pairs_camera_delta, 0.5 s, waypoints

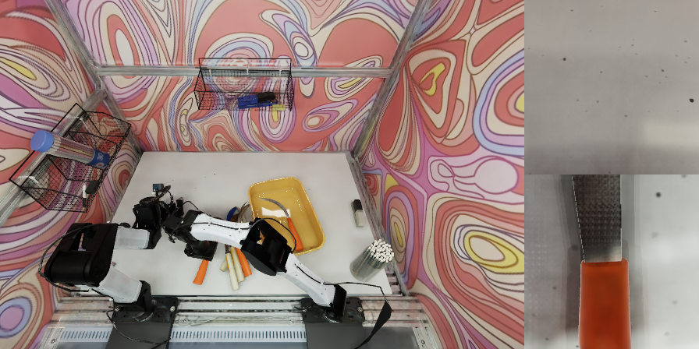R -210 305 852, 0 67 74, 98 14 -13, 42. L -381 108 947, -4 -40 92, 100 -3 3, 93. Camera 883, 0 -64 -77

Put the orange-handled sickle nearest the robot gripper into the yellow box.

R: position x=-1 y=+15 z=+14 rotation rx=-0.4 ry=-0.1 rz=+0.1 grip=+2 | L: position x=+0 y=+0 z=+0
